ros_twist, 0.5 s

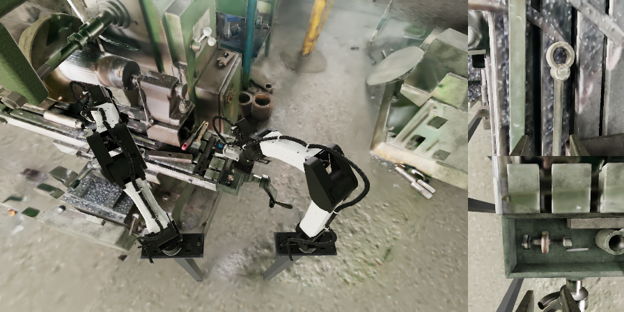R 268 0 69, 12 29 -95, 94 -35 1, 23. L 427 472 98, 37 22 -90, 90 -33 28, 34. Camera -194 47 901, 53 -3 -85, -2 -100 3

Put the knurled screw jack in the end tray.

right_twist: {linear: {x: 0.001, y: 0.001, z: 0.000}, angular: {x: -0.01, y: 0.00, z: -0.01}}
right_gripper: {position: 0.024}
left_twist: {linear: {x: 0.000, y: 0.000, z: 0.000}, angular: {x: 0.00, y: 0.00, z: 0.00}}
left_gripper: {position: 0.034}
